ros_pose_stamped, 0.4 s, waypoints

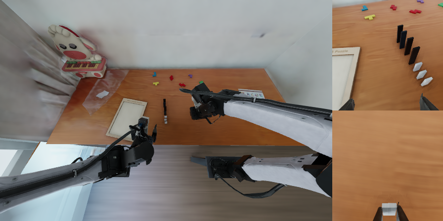R 274 -151 50, 19 4 -98, 16 -99 -1, 14. L 202 111 92, 87 -20 -45, -24 -97 -4, 70. Camera 68 15 564, 42 1 -91, 1 -100 -1
right_pose: {position: {x: 0.2740, y: -0.1512, z: 0.0504}, orientation: {x: -0.992, y: -0.078, z: -0.098, w: 0.013}}
right_gripper: {position: 0.0137}
left_pose: {position: {x: 0.2015, y: 0.1108, z: 0.0924}, orientation: {x: 0.844, y: -0.114, z: 0.523, w: 0.048}}
left_gripper: {position: 0.0704}

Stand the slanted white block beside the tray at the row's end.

right_pose: {position: {x: 0.2147, y: -0.0571, z: 0.0583}, orientation: {x: -0.927, y: -0.043, z: -0.373, w: 0.013}}
right_gripper: {position: 0.0000}
left_pose: {position: {x: 0.2167, y: 0.1836, z: 0.1196}, orientation: {x: 0.829, y: -0.260, z: 0.478, w: 0.131}}
